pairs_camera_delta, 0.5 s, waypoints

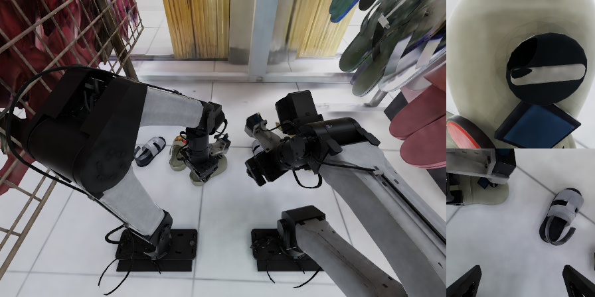R 106 42 519, -25 23 94, 82 -46 33, 87. L -73 81 619, -6 66 75, 67 58 -46, 50. Camera 561, -1 -61 -79

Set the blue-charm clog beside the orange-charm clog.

R: rotation rx=+0.1 ry=-0.1 rz=-0.4 grip=+1 | L: position x=+8 y=-27 z=-6 rotation rx=+0.0 ry=-9.2 rz=-11.9 grip=-20
